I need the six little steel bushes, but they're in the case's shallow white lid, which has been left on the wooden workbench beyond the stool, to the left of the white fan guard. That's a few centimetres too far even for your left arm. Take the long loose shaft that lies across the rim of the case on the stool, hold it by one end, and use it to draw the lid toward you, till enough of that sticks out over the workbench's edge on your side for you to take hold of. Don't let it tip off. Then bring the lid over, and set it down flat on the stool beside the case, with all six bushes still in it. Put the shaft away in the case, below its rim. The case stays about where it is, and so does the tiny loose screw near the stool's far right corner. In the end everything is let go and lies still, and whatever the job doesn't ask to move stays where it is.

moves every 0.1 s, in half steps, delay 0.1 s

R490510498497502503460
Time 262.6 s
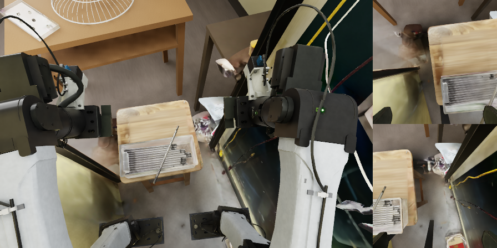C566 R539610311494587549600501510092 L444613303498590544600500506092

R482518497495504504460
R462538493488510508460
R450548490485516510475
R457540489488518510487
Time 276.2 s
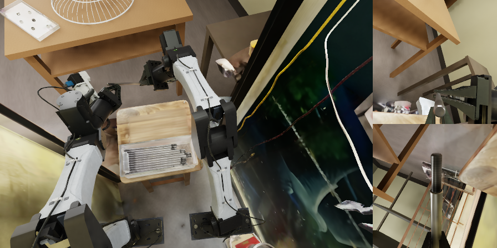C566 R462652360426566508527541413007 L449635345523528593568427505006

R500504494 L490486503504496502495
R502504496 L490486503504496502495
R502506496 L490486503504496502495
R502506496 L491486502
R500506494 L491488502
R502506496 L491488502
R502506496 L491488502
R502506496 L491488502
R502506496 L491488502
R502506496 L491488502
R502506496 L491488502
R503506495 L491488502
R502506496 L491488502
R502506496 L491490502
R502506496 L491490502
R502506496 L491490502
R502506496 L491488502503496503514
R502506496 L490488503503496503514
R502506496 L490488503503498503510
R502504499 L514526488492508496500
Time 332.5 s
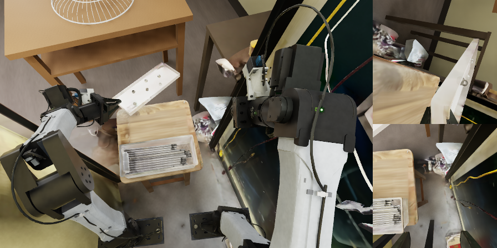C566 R539610312493587549599502510050 L444662344565548559526413542013

L512520477532554504490
L503524479536552506490
L500528482536550506490
L495532488535544507490
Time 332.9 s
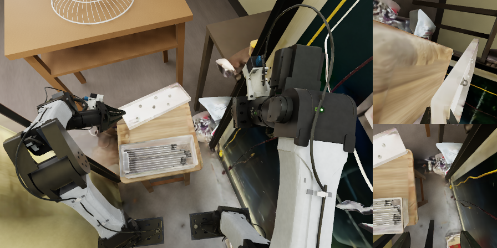C566 R539610312493587549599502510050 L448668335580547538534413535013

L492538494533540508490
L490530503528526508490
L487532506521520509490
L488530505514516507490
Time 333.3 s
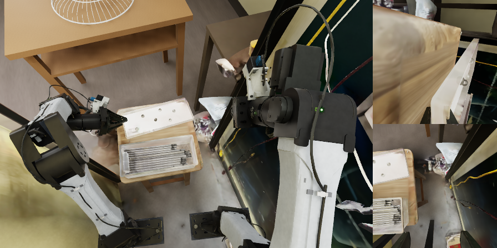C566 R539610312493587549599502510050 L448672331585545526542411519013

L488526508510512505490
L491530508504508505490
L491528511502506506490
L492526512
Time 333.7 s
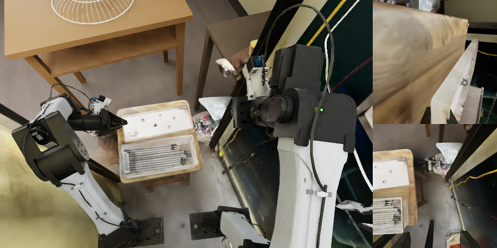C566 R539610312493587549599502510050 L448675329585548521547412512013

L493526514501502504490
L493530516500500506490
L496526517
L499524514
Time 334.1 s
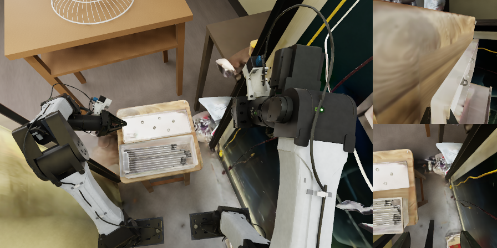C566 R539610312493587549599502510050 L447677329583552520551415510013

L500522513496496498490
L502522512494496500514
L502520512494496500510
L502518509493498498507
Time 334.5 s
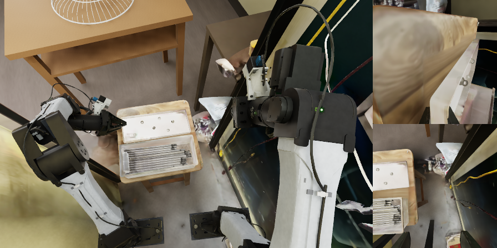C566 R539610312493587549599502510050 L446678330582553520552415510020

L504514507495498497500
L502514509
L502512509
L502508509
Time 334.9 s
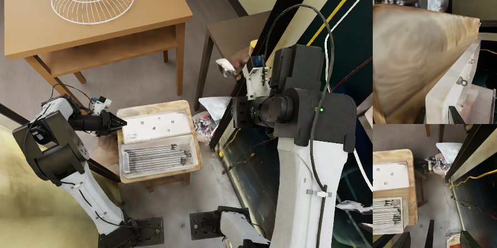C566 R539610312493587549599502510050 L446679329582553520552415512023

L501500510
L501498510
L501496510
L499498508
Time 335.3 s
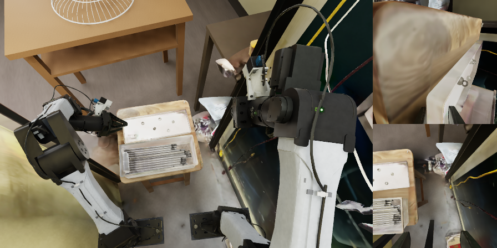C566 R539610312494587549599502510050 L446680329582553520551415514023

L501498507
L501498504
hold
hold
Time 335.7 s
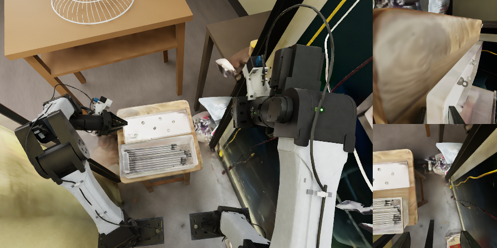C566 R539610312494587549599502510050 L446680330582553520552415513023

L496498501
L492498499
L485498497
L479498494
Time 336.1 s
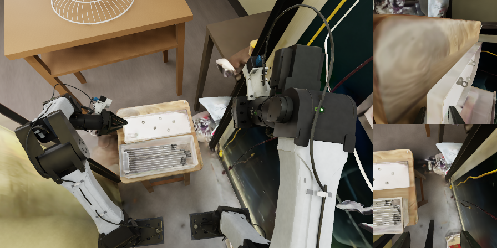C566 R539610312494587549599502510050 L446680331582553520551415513023

L477494491
L471492491500500503500
L475476492501500507500
L479462494499502511500
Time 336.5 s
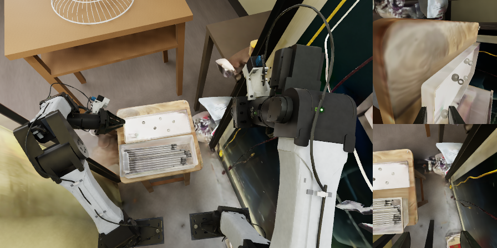C566 R539610312494587549599502510050 L444679331583552520550415513023

L495448488498506523528
L505436488500512534528
L520422480502516546513
L533418474504518554500
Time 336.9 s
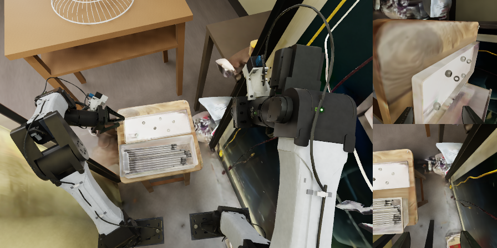C566 R539610312494587549599502510050 L444673331579558518557419513050

L537426463502516558500
L531434456500512558500
L521440453501506560500
L515442453505502561500
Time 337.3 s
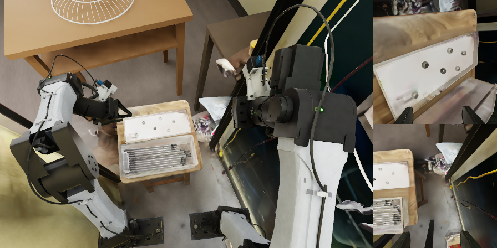C566 R539610312494587549599502510050 L452660329563576515577436501050

L511440451509498560500
L505438451514494559500
L500438450517488557500
L496438449520484554500
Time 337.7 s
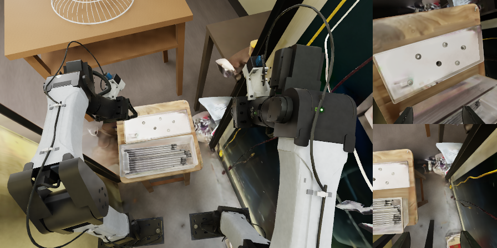C566 R539610312494587549599502510050 L458649325542588522591459493050

L493436448523480552500
L487436448527478550500
L482448455525478542500
L476460460520478536500
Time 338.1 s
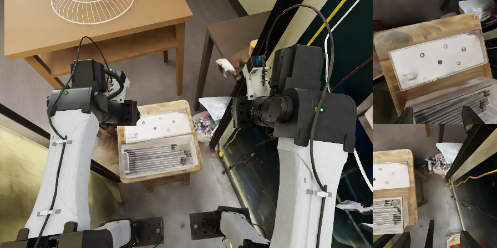C566 R539610312494587549599502510050 L462637319521590538598480492050

L471484472509480526500
L472500479503484519500
L473508484499488514500
L477506485499490511500
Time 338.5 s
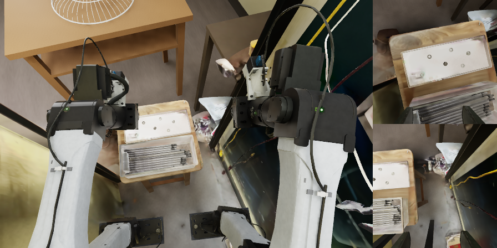C566 R539610312494587549599502510050 L462632316512589545599489496050

L480504486501492510500
L480504486501494510500
L484500490502494509500
L489496493502496506500
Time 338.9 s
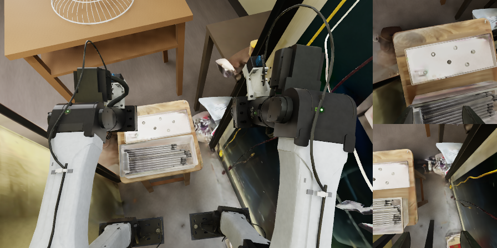C566 R539610312494587549599502510050 L460633315508589544600491499050

L493498495
L496502498
hold
hold
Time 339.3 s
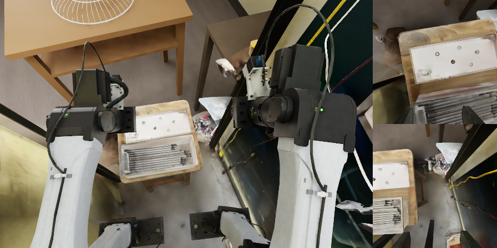C566 R539610312494587549599502510050 L459633314506589545600494500050

hold
hold
hold
hold
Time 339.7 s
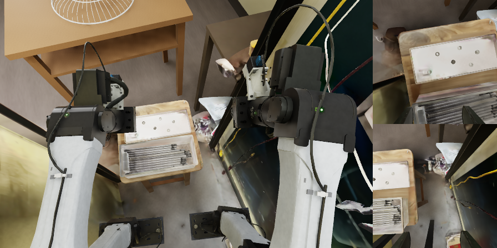C566 R539610312494587549599502510050 L459633314506589545600494500050

hold
hold
hold
hold
